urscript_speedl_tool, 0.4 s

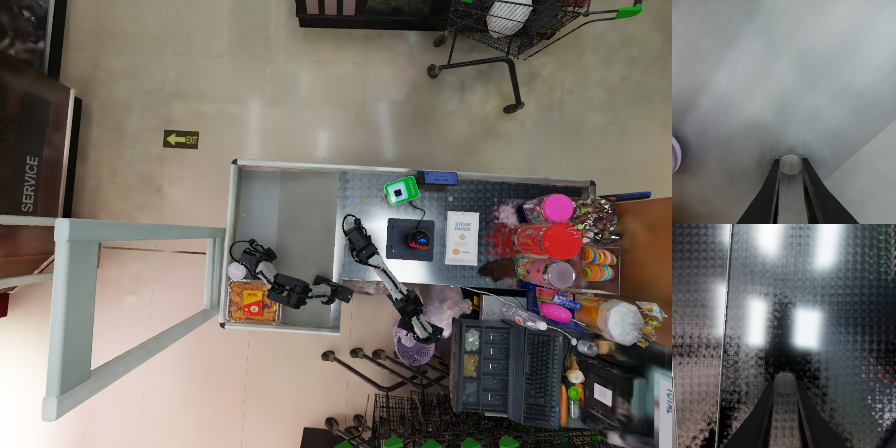R 110 1294 -23, -4 98 21, 99 0 16, 22. L -350 1367 -101, -14 98 17, 78 0 62, 22. Camera 1308, 0 100 4, 100 0 0

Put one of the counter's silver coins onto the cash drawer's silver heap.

speedl(in_tool([0.002, 0.001, -0.063, -0.01, 0.00, 0.00]), a=5) # right
rq_move(205) # right
speedl(in_tool([0.002, 0.001, -0.064, 0.00, 0.01, 0.02]), a=5) # left
rq_move(207) # left
